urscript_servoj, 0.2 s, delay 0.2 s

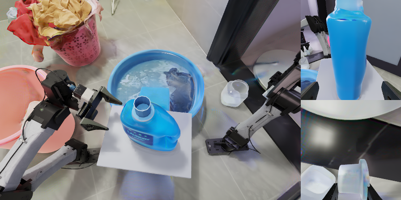R joints -49 106 90 -75 0 7, 225 -611 116, -2 2 -100, -83 -56 1, 39. L joints -29 44 49 -18 87 12, 51 135 363, -44 -90 -1, -90 44 2, 91. Camera -161 19 840, 47 -1 -88, -7 -100 -2
servoj([-0.8516, 1.8570, 1.5746, -1.3129, 0.0028, 0.1244]) # right
rq_move(147) # right
servoj([-0.5015, 0.7712, 0.8613, -0.3082, 1.5233, 0.2025]) # left
rq_move(2) # left

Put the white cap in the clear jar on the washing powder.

servoj([-0.6751, 1.6600, 1.6183, -1.4919, -0.0046, -0.0537]) # right
rq_move(255) # right
rq_move(0) # left
